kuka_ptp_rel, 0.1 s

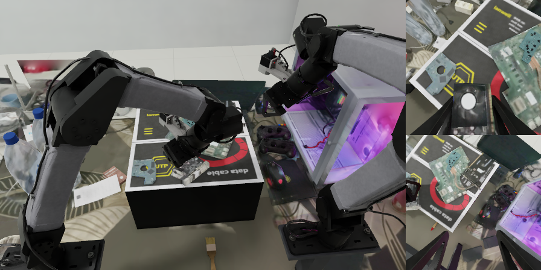R joints 5 73 63 -54 -12 -27, 294 -242 387, 39 26 -88, 57 -82 0, 84. L joints -62 121 89 -64 -33 -103, 258 27 265, 45 35 -82, 62 -79 0, 62. Camera -266 8 820, 73 -7 -68, -9 -100 0

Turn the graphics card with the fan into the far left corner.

R: GRIP(84.1)
L: GRIP(52.5)
